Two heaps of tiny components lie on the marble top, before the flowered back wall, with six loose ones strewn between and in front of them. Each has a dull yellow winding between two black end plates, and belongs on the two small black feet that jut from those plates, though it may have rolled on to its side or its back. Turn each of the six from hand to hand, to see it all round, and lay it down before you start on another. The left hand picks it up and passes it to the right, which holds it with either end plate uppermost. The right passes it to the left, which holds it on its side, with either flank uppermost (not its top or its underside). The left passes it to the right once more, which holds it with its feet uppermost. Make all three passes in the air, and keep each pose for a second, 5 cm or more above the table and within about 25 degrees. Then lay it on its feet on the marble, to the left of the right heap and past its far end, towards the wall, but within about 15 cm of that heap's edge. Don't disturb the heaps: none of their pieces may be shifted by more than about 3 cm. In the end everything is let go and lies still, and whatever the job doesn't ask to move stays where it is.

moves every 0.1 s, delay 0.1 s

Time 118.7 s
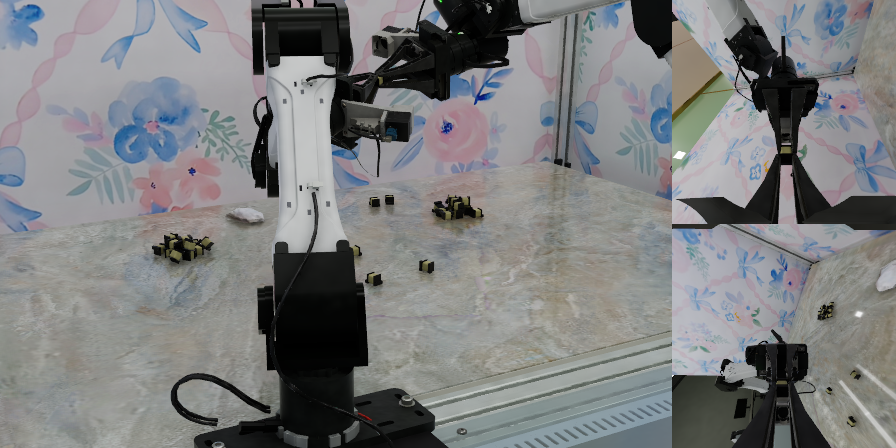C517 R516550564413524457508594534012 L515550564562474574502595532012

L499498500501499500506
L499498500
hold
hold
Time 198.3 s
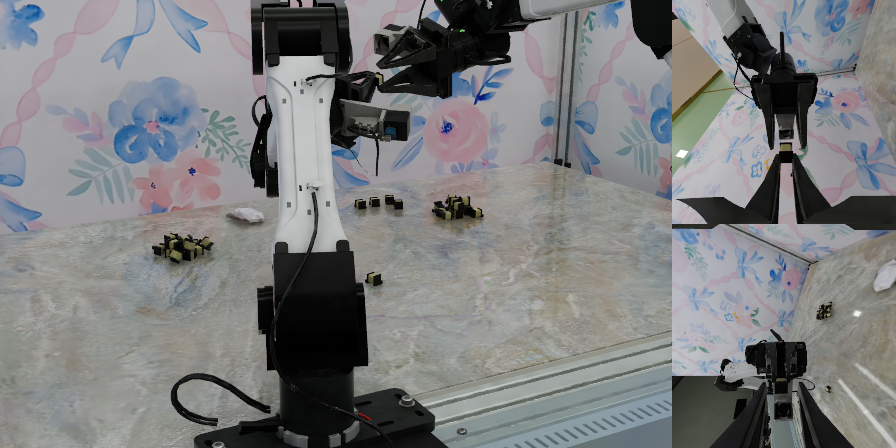C517 R518549566413526458510593535032 L514550564561473574502594533012

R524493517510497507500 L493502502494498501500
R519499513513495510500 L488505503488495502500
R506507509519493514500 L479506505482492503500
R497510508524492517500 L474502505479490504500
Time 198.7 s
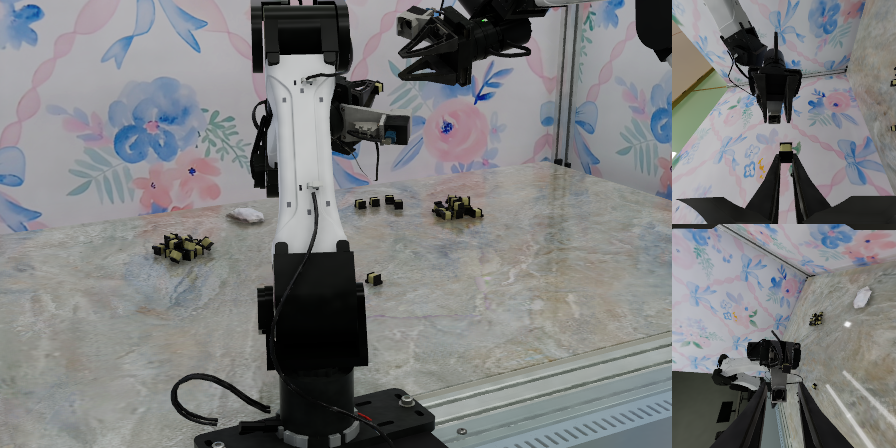C517 R525547573411525462504587548032 L514554564560482578500597523012

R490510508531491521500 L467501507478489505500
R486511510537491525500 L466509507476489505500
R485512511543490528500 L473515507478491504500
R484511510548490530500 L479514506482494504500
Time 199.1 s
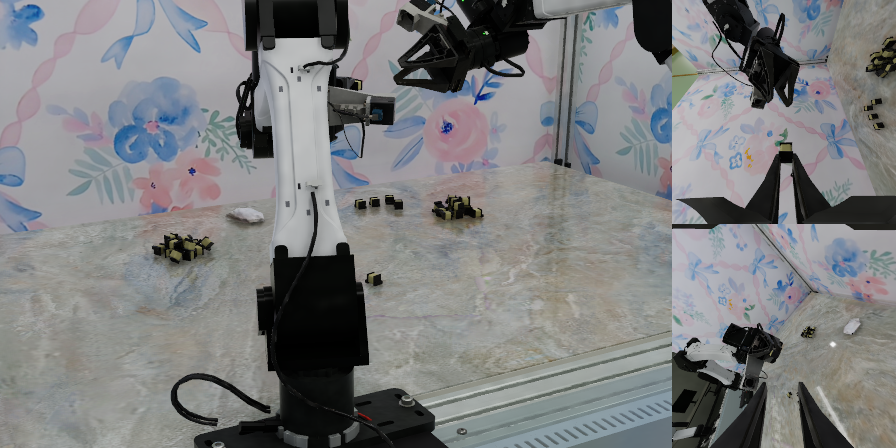C517 R523550577409521464486566573032 L505554566552500585495600503012

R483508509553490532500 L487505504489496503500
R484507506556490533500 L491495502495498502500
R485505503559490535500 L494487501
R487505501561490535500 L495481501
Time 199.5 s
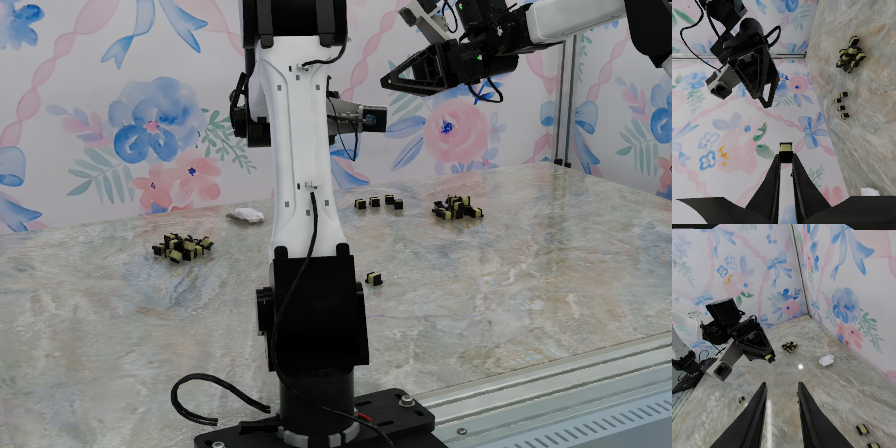C517 R519553580407513466469515594032 L503561566550512586494599490012

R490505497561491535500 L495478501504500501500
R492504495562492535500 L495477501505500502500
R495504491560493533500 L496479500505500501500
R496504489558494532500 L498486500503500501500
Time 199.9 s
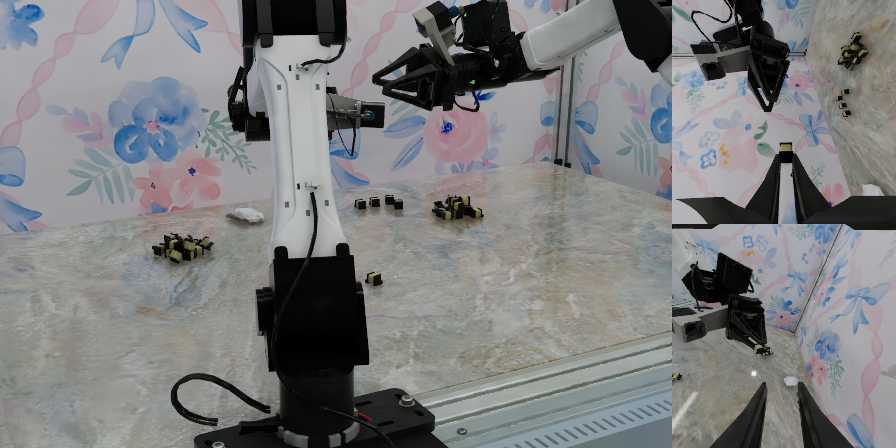C517 R517555581406505466467459585032 L502558567548511587493599491012

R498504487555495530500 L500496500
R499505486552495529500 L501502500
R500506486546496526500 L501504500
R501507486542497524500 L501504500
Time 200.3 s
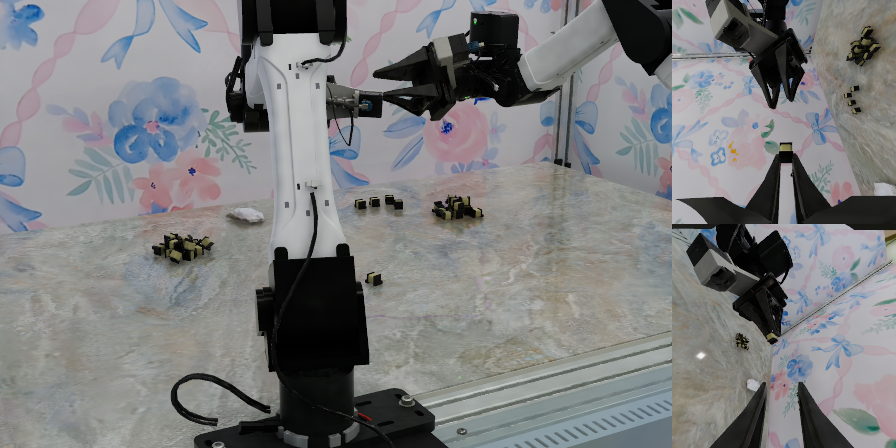C517 R517555578408496462485412544032 L501555567548509587492599494012

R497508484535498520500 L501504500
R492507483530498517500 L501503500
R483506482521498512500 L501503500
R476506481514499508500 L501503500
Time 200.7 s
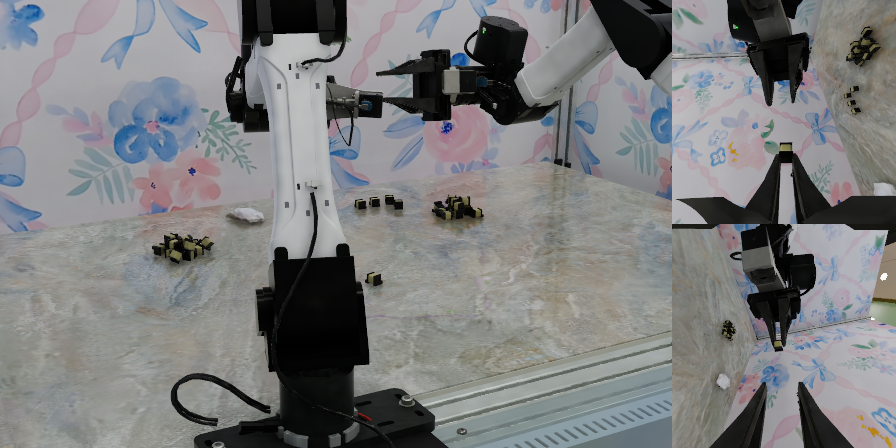C517 R517555574409493458500401516032 L501555567548509587492599494012

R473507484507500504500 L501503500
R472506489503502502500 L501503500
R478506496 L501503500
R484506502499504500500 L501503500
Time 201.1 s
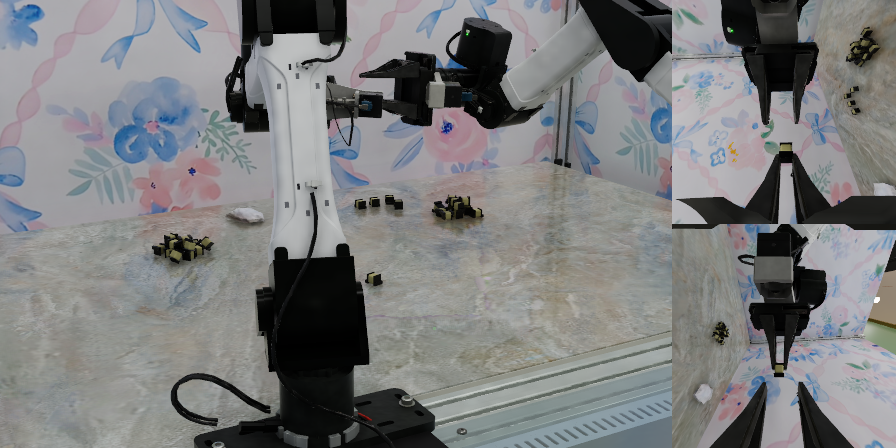C517 R509554567411492454506400505032 L501555567548509587492599494012

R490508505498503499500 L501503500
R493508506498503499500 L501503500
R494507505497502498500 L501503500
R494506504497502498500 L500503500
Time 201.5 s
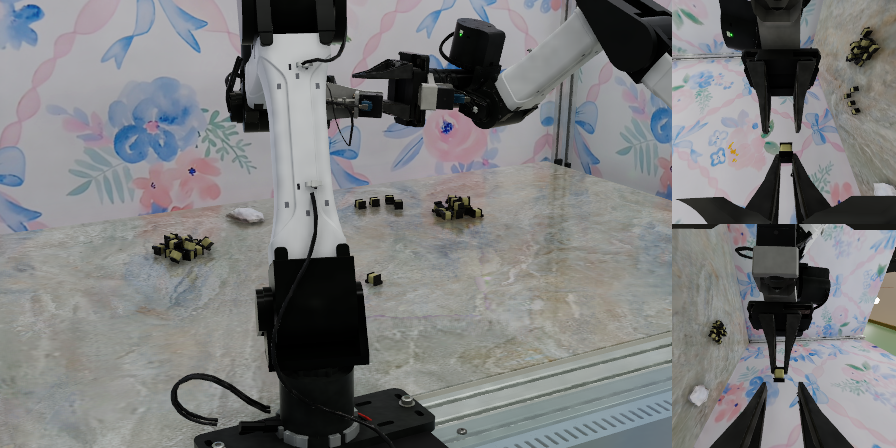C517 R508555567411492455507400504032 L501555567548509587492599494012

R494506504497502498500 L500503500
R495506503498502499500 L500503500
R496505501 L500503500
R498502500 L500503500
